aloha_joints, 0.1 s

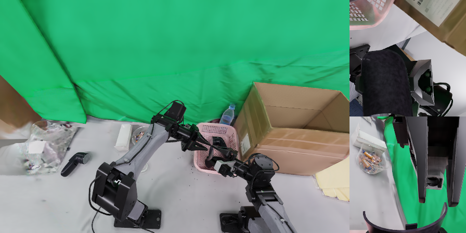R joints 4 37 17 11 -51 -56, 225 -77 218, 55 83 -10, 60 -31 74, 53. L joints -26 88 77 -51 63 -65, 237 -46 258, -19 -89 -41, 49 -45 75, 21. Camera -66 78 817, 63 1 -78, 4 -100 1
[-0.445, 1.528, 1.346, -0.896, 1.108, -1.136, 0.23, 0.068, 0.646, 0.294, 0.190, -0.898, -0.974, 0.57]

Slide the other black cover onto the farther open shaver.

[-0.309, 1.593, 1.501, -1.285, 1.163, -0.821, 0.27, 0.075, 0.645, 0.288, 0.174, -0.892, -0.983, 0.54]
